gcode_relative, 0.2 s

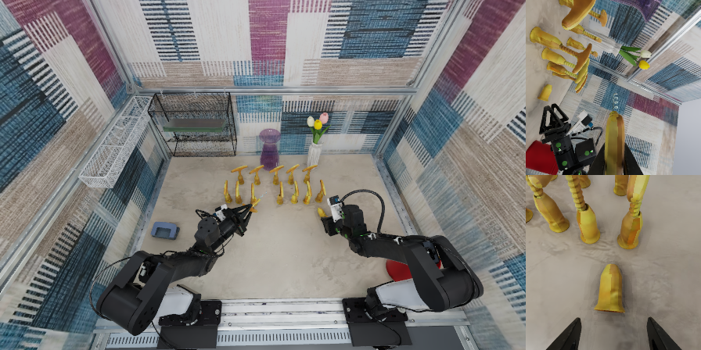R 329 -214 50, 73 21 -65, 28 -96 1, 54. L 300 107 188, 72 -69 -3, 31 29 91, 12. Camera -113 60 883, 63 0 -78, -1 -100 -1

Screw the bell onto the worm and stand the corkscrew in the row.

T1 G91 G1 X-0.4 Y-0.1 Z-0.4 A0.0 B0.0 C0.0 S54.1
T2 G91 G1 X0.0 Y0.0 Z0.0 A0.0 B0.0 C0.0 S0.0
